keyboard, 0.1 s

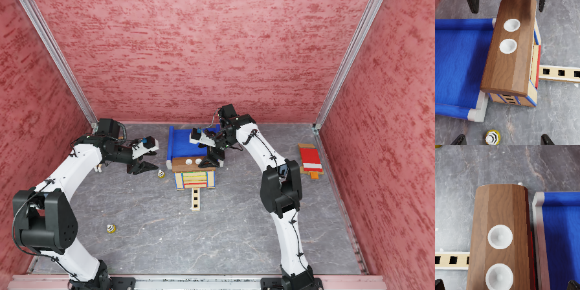R -59 726 547, -73 68 -4, -5 1 100, 92. L -229 704 506, 72 65 25, 21 14 -97, 56. Camera 893, 0 77 64, 100 0 0

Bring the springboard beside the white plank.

R> d14 r4 w3 k1 e2 l1
